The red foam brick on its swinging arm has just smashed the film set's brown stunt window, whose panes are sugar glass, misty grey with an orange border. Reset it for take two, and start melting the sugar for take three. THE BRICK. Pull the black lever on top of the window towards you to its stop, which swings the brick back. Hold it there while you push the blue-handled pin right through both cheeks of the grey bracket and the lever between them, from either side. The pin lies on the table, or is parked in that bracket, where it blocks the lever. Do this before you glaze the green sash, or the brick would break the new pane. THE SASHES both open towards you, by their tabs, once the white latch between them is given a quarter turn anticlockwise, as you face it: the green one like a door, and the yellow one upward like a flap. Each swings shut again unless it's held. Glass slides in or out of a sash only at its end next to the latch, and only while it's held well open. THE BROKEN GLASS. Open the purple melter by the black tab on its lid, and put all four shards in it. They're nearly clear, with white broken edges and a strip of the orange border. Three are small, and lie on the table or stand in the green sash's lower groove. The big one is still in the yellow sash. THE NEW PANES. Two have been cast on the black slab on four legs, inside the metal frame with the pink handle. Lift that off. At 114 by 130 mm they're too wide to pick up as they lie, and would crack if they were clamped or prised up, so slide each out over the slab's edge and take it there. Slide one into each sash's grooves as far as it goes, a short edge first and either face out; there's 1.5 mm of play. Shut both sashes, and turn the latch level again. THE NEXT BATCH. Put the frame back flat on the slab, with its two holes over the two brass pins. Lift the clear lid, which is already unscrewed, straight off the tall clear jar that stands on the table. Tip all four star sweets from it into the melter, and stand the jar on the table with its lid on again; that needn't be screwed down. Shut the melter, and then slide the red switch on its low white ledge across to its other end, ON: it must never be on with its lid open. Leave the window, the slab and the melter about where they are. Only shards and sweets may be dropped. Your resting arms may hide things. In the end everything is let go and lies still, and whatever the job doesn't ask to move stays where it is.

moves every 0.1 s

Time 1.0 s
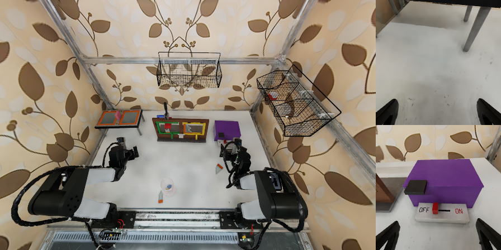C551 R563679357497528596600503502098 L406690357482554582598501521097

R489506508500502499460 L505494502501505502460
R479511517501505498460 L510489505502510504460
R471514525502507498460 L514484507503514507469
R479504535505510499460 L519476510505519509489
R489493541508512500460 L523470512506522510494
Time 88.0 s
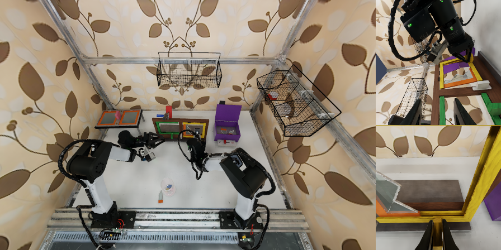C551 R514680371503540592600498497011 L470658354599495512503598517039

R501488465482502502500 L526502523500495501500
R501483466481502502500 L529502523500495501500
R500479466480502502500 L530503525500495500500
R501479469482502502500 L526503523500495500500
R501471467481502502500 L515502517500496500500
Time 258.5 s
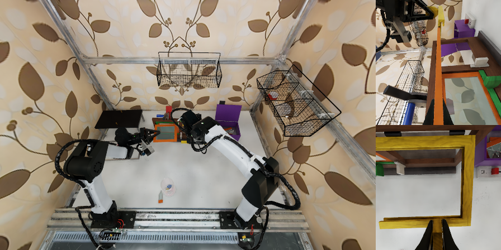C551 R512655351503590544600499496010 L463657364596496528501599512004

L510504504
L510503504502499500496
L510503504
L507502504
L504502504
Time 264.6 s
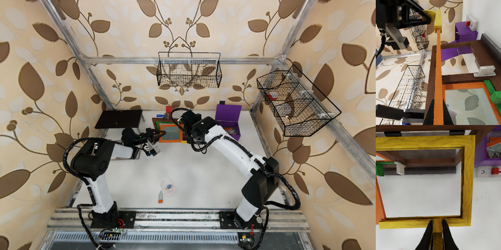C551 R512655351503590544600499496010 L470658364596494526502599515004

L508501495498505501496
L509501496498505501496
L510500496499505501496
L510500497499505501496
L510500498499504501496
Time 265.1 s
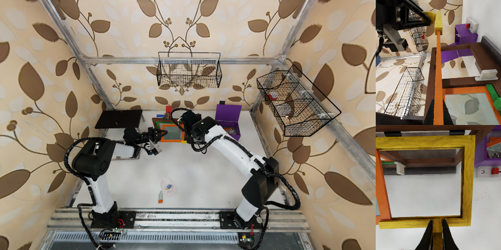C551 R512655351503590544600499496010 L473658364597495524501599514004

L508501498499504501496
L507501499
L507500501
L506500500
L504501499
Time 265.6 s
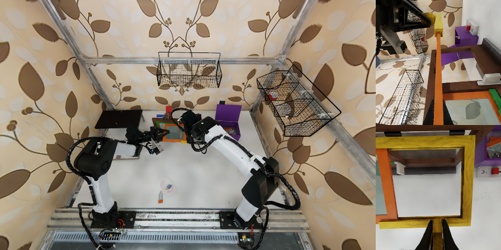C551 R512655351503590544600499496010 L476658365598496522501599514004

L502501498
L501501498
L501501498
L501501498
L501501498
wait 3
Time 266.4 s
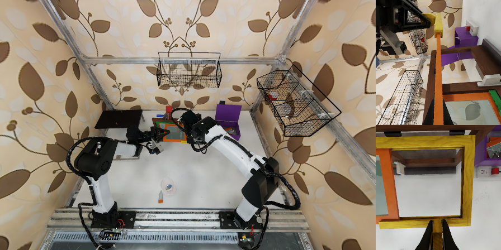C551 R512655351503590544600499496010 L476658365598496521501599514004

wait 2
L503500499
L506500499
L509500499
L510500499
L511501499
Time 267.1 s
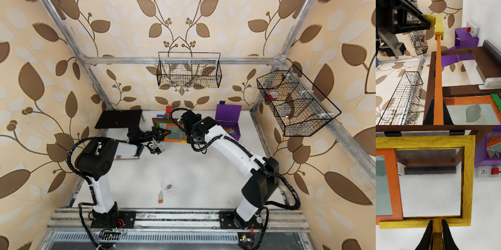C551 R512655351503590544600499496010 L478658365598496521501599513004

L511501499
L511501499
L511501499
L511501499
L511501499
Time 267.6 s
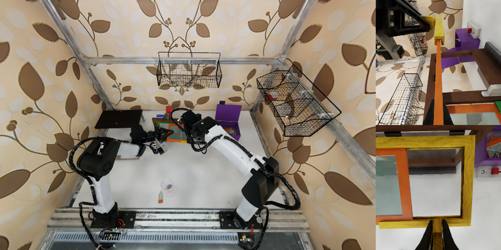C551 R512655351503590544600499496010 L482658365598496521501599513004

L511501499
L511501499
L511501499
L511501499
L511501499
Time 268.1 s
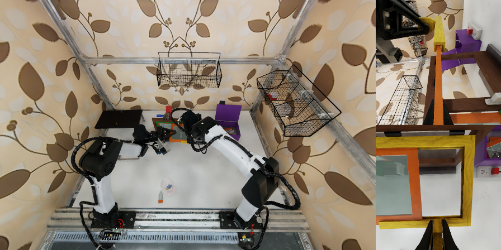C551 R512655351503590544600499496010 L485658364598496521501599513004

L511501499
L511501499
L511501499
L508501499
L508501499
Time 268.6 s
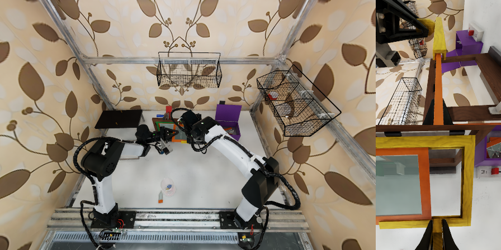C551 R512655351503590544600499496010 L489658364598496521501599513004

L509501499
L510501499
L511501499
L511501499
L511501499
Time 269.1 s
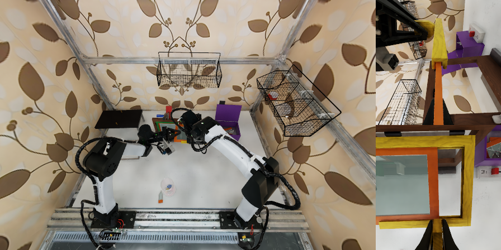C551 R512655351503590544600499496010 L492658364598496521501599513004

L511501499500500499496
L511501499
L511500499
L511500499
L511500499
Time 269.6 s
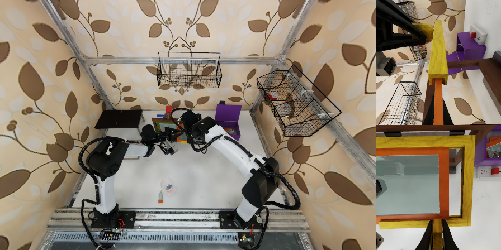C551 R512655351503590544600499496010 L496658364598496520501599514004

L511500499
L511500499
L511500499
L511500499
L511500499
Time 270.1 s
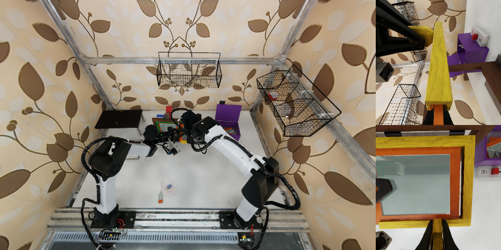C551 R512655351503590544600499496010 L500658364598496520501599514004

L511500499
L511500499
L511501499
L511501499
L511500499
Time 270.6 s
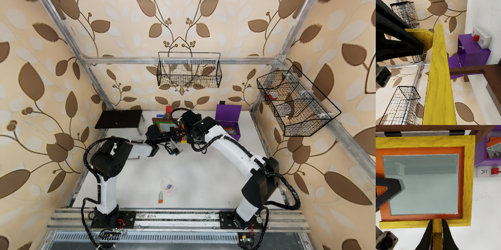C551 R512655351503590544600499496010 L502658364598496520501599513004

L500500500
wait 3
L501500500500500500540
L501500500500500500540
L500500501500500500535
L500500501500499500510
L499501501500499500505
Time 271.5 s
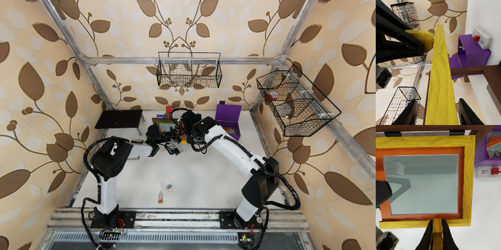C551 R512655351503590544600499496010 L503657363598496520501599514051

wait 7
L487501501
L477501502
L471501501
L476498501
L480493498
